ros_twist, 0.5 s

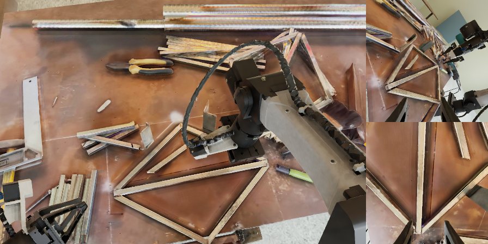R 285 -225 99, 3 15 -99, 100 -6 2, 41. L 265 117 135, 42 -89 -19, -48 -40 78, 42. Camera 91 -43 702, 44 -15 -88, -33 -95 0

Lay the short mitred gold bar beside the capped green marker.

right_twist: {linear: {x: 0.068, y: 0.128, z: -0.025}, angular: {x: 0.01, y: 0.00, z: 0.43}}
right_gripper: {position: 0.036}
left_twist: {linear: {x: 0.000, y: 0.000, z: 0.000}, angular: {x: 0.00, y: 0.00, z: 0.00}}
left_gripper: {position: 0.043}
